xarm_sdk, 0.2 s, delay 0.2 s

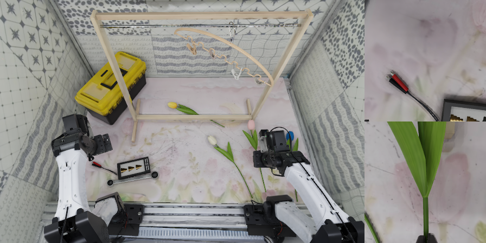R 213 -281 77, 37 3 -93, 3 -100 -2, 3. L 222 391 159, 35 14 -93, 36 -93 0, 92. Camera -99 32 921, 51 2 -86, 1 -100 -1
right.set_servo_cartesian([213.1, -281.5, 76.7, -178.5, -21.9, 1.3])
right.set_gripper_position(30)
left.set_servo_cartesian([222.1, 390.6, 159.2, -179.7, -21.9, 21.1])
left.set_gripper_position(850)

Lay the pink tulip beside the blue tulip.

right.set_servo_cartesian([207.3, -331.0, 34.3, -180.1, -22.1, -20.9])
right.set_gripper_position(0)
left.set_servo_cartesian([222.1, 390.6, 159.1, -179.7, -21.8, 21.0])
